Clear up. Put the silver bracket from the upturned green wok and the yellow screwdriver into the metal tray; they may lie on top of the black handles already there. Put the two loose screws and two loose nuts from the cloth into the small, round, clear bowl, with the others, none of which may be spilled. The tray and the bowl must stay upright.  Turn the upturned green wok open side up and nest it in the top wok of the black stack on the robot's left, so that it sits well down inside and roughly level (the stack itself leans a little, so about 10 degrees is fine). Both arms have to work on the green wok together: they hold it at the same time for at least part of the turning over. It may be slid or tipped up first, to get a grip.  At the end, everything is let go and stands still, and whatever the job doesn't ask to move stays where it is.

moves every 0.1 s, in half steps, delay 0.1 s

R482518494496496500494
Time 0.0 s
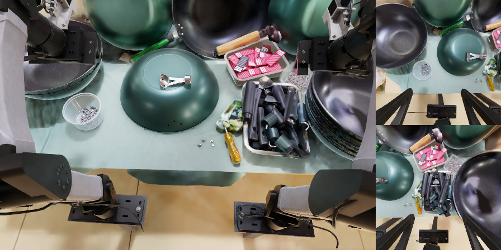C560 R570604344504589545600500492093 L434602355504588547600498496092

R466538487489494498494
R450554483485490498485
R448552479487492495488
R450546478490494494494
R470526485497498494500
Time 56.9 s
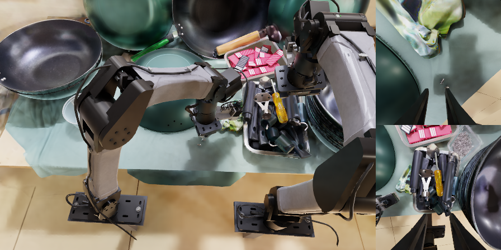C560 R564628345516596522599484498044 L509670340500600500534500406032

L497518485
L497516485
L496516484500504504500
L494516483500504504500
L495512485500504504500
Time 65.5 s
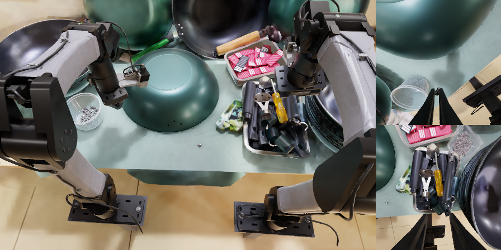C560 R564628345516596522599484498044 L444650353499600500551501414010

L417498500
L432498502497502501500
L436500507
L432504507496504500500
L416504509
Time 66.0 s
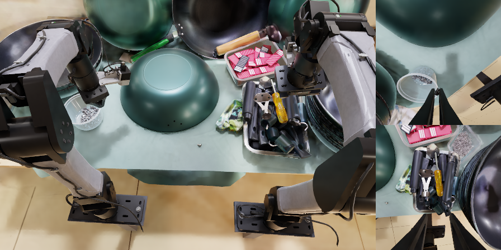C560 R564628345516596522599484498044 L430649355499600501552501415010

L434504503
L445520503497504498500
L449540505497504498500
L441552510
L453544510500502500500
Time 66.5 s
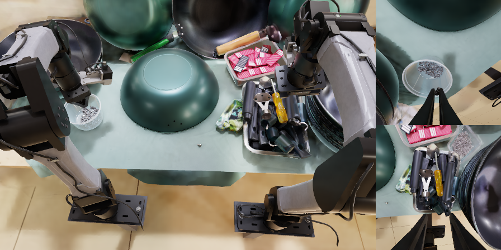C560 R564628345516596522599484498044 L416653357499600499555499416010

L475546507
L492548502
L499556495498502499500
L499554495
L499546495
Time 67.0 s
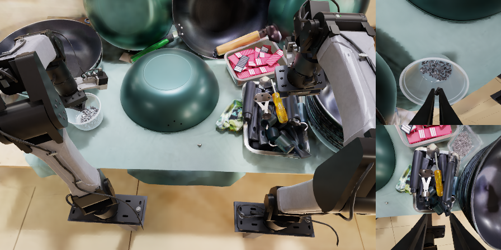C560 R564628345516596522599484498044 L412660358499600500555500416010

L499540495
L500536493
L500536493
L501536491
L500536488
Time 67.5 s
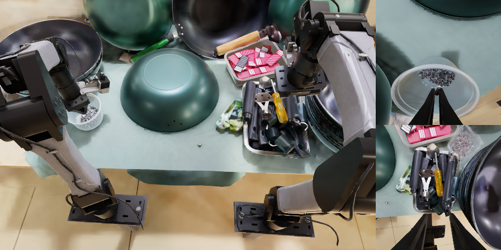C560 R564628345516596522599484498044 L412665359499600501555501416010

L500530488
L502524489497500498514
L502518489497500498508
L501518487
L502518485495500497500
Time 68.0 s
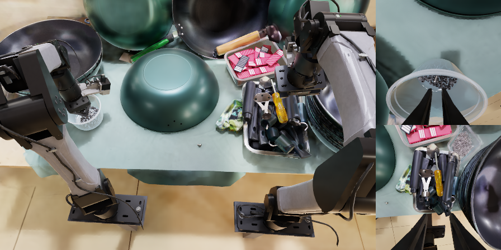C560 R564628345516596522599484498044 L411667359498600501555502416020

L503518483495500497500
L502514485495500497500
L501508491
hold
hold
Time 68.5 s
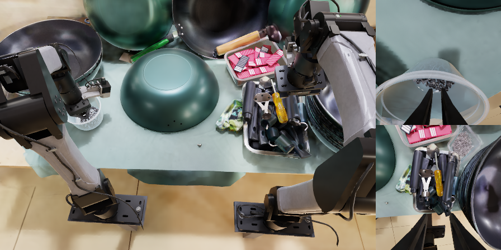C560 R564628345516596522599484498044 L411669358499600499555500417018

hold
hold
L502474501500504500500
L502450501500508500500
L518410497500518500500
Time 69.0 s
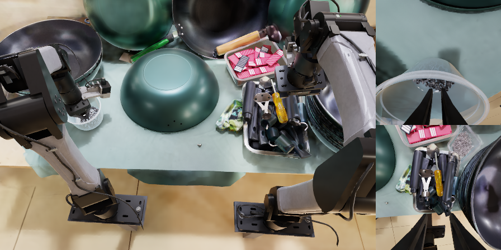C560 R564628345516596522599484498044 L411669357499600499555500416018

L536376493500526500500
L564388481500532500504
L589410470500536500500
L599440460498536499500
L598462458496532500500
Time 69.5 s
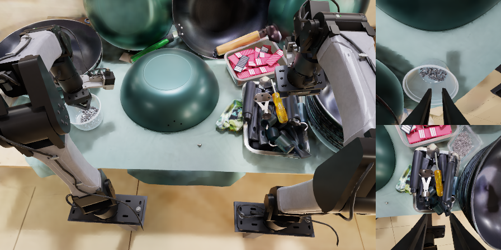C560 R564628345516596522599484498044 L417656358499600500542501409021

L596476454496530500500
L597480457497528501500
L568480466500518500500
L565478468500514500505
L569478468502514501505
